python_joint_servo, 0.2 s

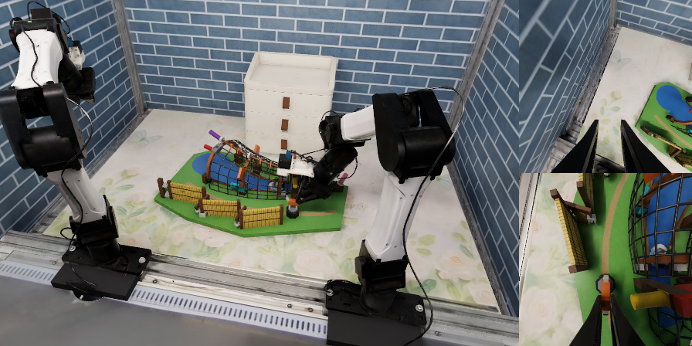R joints 22 91 54 -43 -30 -72, 240 -121 76, -6 51 -86, 100 9 -1, 11. L joints 31 71 82 -67 7 10, 262 445 290, 54 19 -82, 34 -94 1, 31. Camera -467 -153 704, 77 15 -62, 20 -98 0
right.servo_j([0.384, 1.595, 0.934, -0.752, -0.521, -1.252])
right.gripper.move(0.011)
left.servo_j([0.547, 1.231, 1.426, -1.167, 0.125, 0.172])
left.gripper.move(0.031)

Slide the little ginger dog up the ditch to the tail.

right.servo_j([0.344, 1.598, 0.948, -0.800, -0.506, -1.342])
right.gripper.move(0.000)
